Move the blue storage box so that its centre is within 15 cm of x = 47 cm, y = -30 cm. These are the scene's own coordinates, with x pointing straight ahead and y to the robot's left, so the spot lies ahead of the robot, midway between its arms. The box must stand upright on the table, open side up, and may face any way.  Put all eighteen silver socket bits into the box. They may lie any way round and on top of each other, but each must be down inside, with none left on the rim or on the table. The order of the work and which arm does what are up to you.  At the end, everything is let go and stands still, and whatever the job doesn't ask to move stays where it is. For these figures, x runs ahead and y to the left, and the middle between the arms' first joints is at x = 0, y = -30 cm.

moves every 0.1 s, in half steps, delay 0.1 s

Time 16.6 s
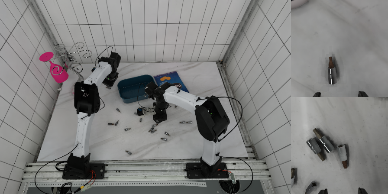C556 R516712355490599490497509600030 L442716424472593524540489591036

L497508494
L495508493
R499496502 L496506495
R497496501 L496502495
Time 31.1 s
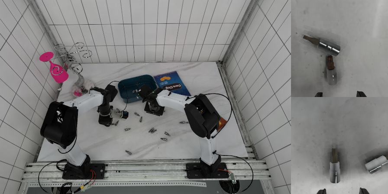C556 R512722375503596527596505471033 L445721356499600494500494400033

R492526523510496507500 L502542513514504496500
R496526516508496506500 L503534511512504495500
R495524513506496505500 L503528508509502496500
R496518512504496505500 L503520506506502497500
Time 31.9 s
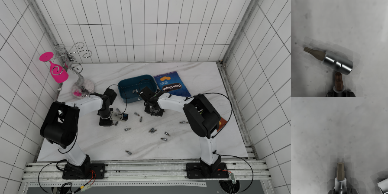C556 R510725377499594533595511472010 L446726359502600501500501400011

R502508505500498500491 L499512497500502500491
R502508505500498500491 L500512496500502500491
R502508505500498500491 L499512497500502500491
R500508504 L500512496
R502508505 L500512496
R500508504 L500512496
R501510503 L500512496
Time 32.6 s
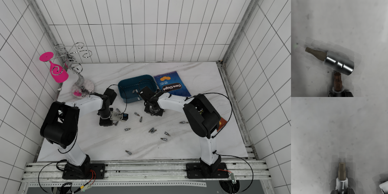C556 R510725378498594533595511472010 L446726359502600502500502400011

R501510503 L500512496
R501510503 L498512495
R502510501 L498512495
R502510501 L500510496
R502510501 L500510496
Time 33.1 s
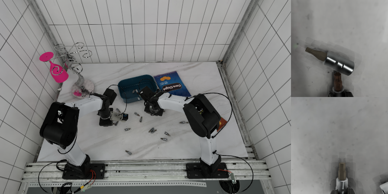C556 R510725378498594533595511472010 L446726359502600502499502400011

R502510501 L500510496
R499480502500496500491 L498510495
R496452503503492504491 L500510496
R494414508504484502491 L498510495
R488378514506478505491 L498510495
R475362539506468505491 L498510495
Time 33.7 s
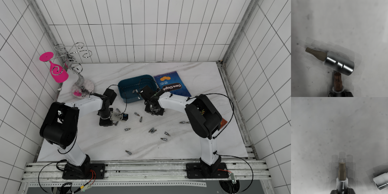C556 R510717378497594534597511477010 L446726359502600502499502400011

R472372549502462501491 L498510495
R462404573497458496491 L498510495
R454442587495456493491 L498510495
R446506598490452488491 L498510495
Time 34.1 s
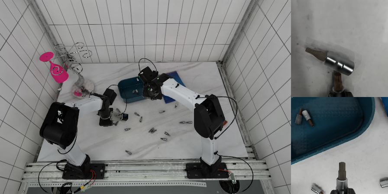C556 R503693393487590542598518494010 L446726359502600503499503400011

R445548600489452487491 L498510495
R445580595492450489491 L498510495
R444596593498450495491 L498510495
R454614566500452496491 L498510495
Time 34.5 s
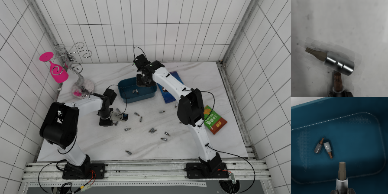C556 R495701411483591539598513513010 L446726359502600503499503400011

R459622553501456498491 L498510495
R463606532502464501491 L498510495
R464586526504472505490 L498510495
R470552518503480506514 L498510495
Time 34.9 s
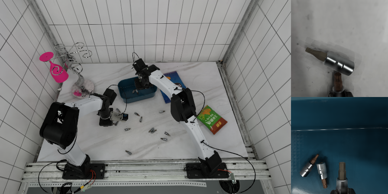C556 R492717416481592535595509529011 L446726359502600503499503400011

R477530513503486506514 L498510495
R483482507503488506524 L498510495
R487444502504486505512 L498510495
R501406476503476499507 L498510495
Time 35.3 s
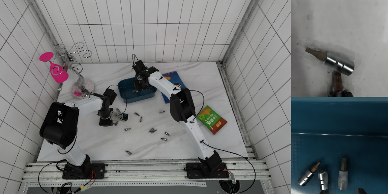C556 R490716417479591536594509534035 L446726359502600503499503400011

R513382450499468493500 L498510495
R537402400491460484500 L502486501500498500491
R549408368487454482500 L503462506503496499491
R556424346489450483500 L512434520503490499491
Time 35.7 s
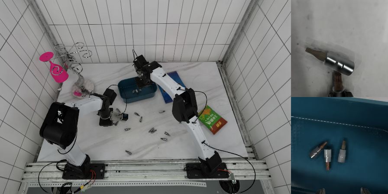C556 R497704407482594530589503546035 L446726359502600502499502400011

R550440345491446486500 L521406534503482499491
R543470346492444489500 L534384563506474497491
R541490350489444490500 L541382573504466497491
R541506354491446491500 L548402580499464497491
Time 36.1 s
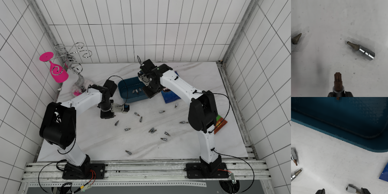C556 R509697381486597520575498566035 L451710371505599511508510401011

R539512358492446494500 L551426583494462499491
R539520358491446495500 L553448589492460498491
R537526361492446498500 L558458596492460498491
R535538365489446499500 L560482601493458496491
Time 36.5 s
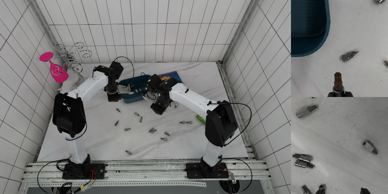C556 R519700358490599511557497582035 L460699389507599514525512404011

R535548365489448499500 L560502604496460495491
R529556380488450501500 L556542595496458495491
R523562392487454502500 L552568591496460495491
R507556431489466503500 L538596565496462495491
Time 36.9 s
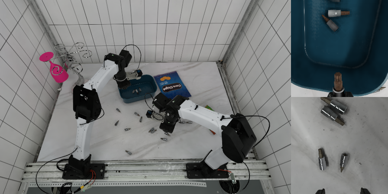C556 R528709337493600503536500593035 L470703409508598517543512410011

R495552459489478503500 L528610546496462495491
R483532484494486508500 L517596523497470496491
R482520491494492508500 L514580521503476495491
R485512490493494505500 L513548518505486496515
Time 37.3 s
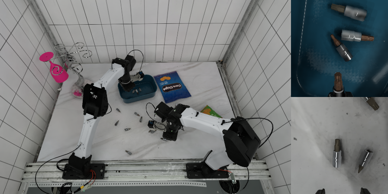C556 R529715333493600502529501596035 L472719412506599513555508417011

R488510489491494504500 L514522516506490497515
R490510485491494504500 L513468518509492496524
R490510485490494502500 L511434513509492496511
R492510485490496502500 L501404485505488496506
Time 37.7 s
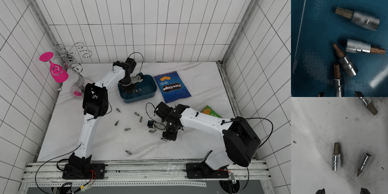C556 R529715334492600502528500596035 L473720414507598516558509419035

R492510485490496502500 L488390453499482497500
R492508485490496502500 L472390406494478499500
R492508485490496502500 L465386382494476499500
R492508485490496502500 L458406365496474498500
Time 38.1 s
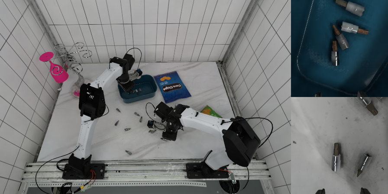C556 R529715334492600502528500596035 L469707403506599514564506424035

R491508486492496503500 L459430363497472496500
R491508486492496503500 L455470361497472496500
R490508488492496503500 L460490370500470496500
R492508489492496503500 L461516380503470495500
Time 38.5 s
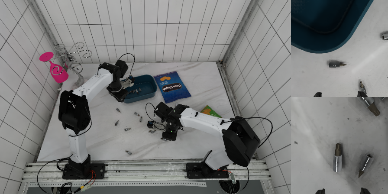C556 R528715333492600501528501596035 L460701378505600508573502432035

R495508488492496503500 L466528389505470496500
R494506490495498502500 L475548414505472496500
R496506491495498502500 L483560437506474497500
R496506491495498502500 L494560477506478497500
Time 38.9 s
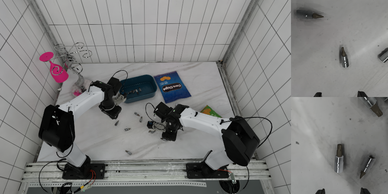C556 R528715333492600500528502596035 L454710357503600505581500441035

R497506489495498502500 L504554505506482497500
R497506489495498502500 L510524523509488496500
R497506489493498501500 L510510523508492497500
R497506489493498501500 L506502514504494500500
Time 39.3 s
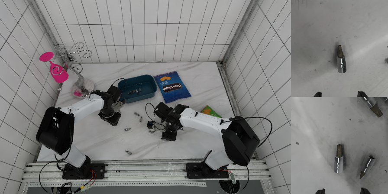C556 R528715333492600500528502596035 L454716356505600507584500445035

R496504491495498502500 L503502508
R496504491495498502500 L502502505
R494504490495498502500 L500502504
R496504491495498502500 L500502504
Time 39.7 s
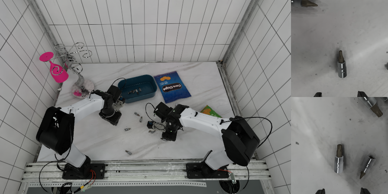C556 R528715333492600500528502596035 L454716357505600508584500446035

R496504491495498502500 L500502504
R496504491495498502500 L500502504
R496504491495498502500 L500502504
R493504492495498502500 L500502504
R495504493 L500500504
R497504494 L500496504
R497504496 L500494504
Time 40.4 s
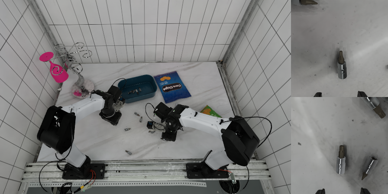C556 R528715333491600499527503596035 L454717357505600507585500447035

R497504496 L500494504
R497504496 L500494504
R497504496 L502494505
R497504496 L502494505
R497502496 L502494505
L502494505
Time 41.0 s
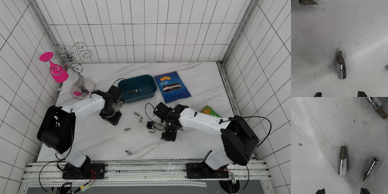C556 R527716332491600498527504596035 L454717357505600507585500447035

L500496504
L501496503
hold
hold
